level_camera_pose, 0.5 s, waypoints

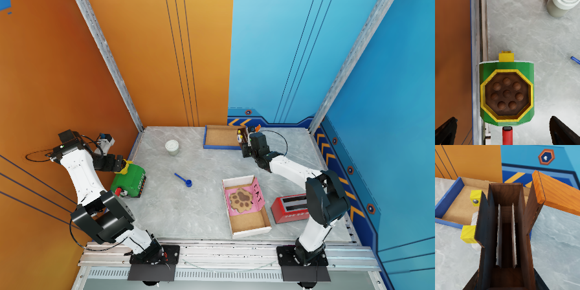R 152 720 596, -17 55 82, 98 1 20, 44. L -452 642 423, 1 90 44, 100 1 -4, 93. Camera 882, 0 77 64, 100 0 0
R538680399483555582598501520044 L387660356501590544600501496093

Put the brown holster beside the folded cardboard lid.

R513697394478554581597502525000 L387660356501590544600500496093
